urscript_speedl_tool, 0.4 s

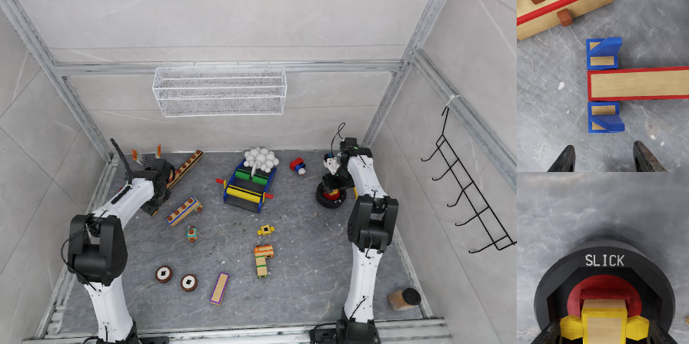R 311 852 580, -5 99 16, 96 0 28, 63. L -367 840 494, -39 89 23, 50 0 86, 45. Camera 912, 2 79 61, 100 -2 0

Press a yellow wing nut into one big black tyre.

speedl(in_tool([-0.014, -0.003, 0.021, 0.03, -0.05, 0.00]), a=5) # right
rq_move(193) # right
speedl(in_tool([0.000, 0.000, 0.000, 0.00, 0.00, 0.00]), a=5) # left
rq_move(125) # left
